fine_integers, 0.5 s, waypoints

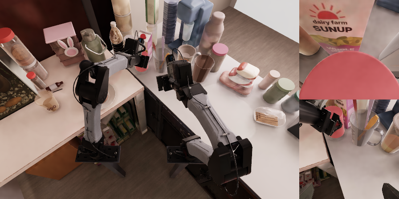R 311 -115 206, 76 25 -60, 32 -95 0, 92. L 524 29 99, 67 -24 -70, -34 -94 -1, 85. Camera -190 -46 849, 51 2 -86, 1 -100 -1
31138,-11530,20615,-26575,-4302,-13188,9201,52413,2939,9941,27437,-4912,11456,8470

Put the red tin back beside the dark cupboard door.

31134,-11528,20640,-26569,-4304,-13196,9220,51362,3115,7599,27601,-5032,11024,4923
